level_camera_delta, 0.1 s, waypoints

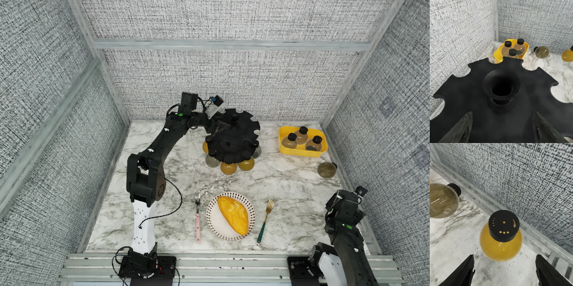R 530 786 328, 68 51 52, 64 -8 -77, 67. L 43 623 628, 87 39 31, 34 -2 -94, 67. Camera 888, 0 77 63, 100 0 0

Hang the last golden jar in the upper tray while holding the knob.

R510471508517503495501 L500500500499499500501
